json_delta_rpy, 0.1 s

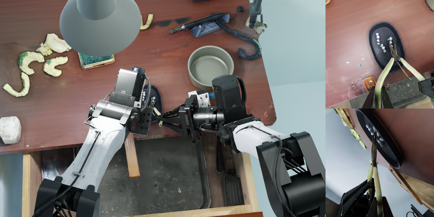R 412 -3 69, 23 90 -36, -61 -15 -78, 8. L 425 65 71, 36 -14 -92, -34 -94 1, 10. Camera 3 42 1119, 38 -4 -92, -11 -99 0

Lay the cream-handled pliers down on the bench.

{"right": {"position": {"x": -0.3, "y": -0.2, "z": -0.9}, "grip": 0.00}, "left": {"position": {"x": 0.3, "y": -0.2, "z": -0.9}, "grip": 0.00}}
